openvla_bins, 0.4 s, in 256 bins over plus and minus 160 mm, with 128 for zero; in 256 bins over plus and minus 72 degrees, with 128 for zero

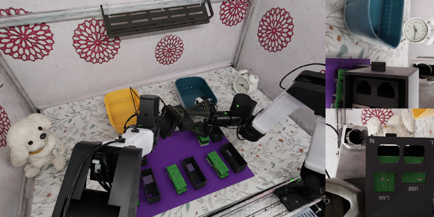R 94 41 681, -100 3 -3, 0 72 69, 84. L 57 34 693, 59 -14 79, 45 -76 -47, 49. Camera 651, 0 -72 -69

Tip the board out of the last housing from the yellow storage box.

128 128 128 128 128 128 0 128 129 129 128 128 128 17
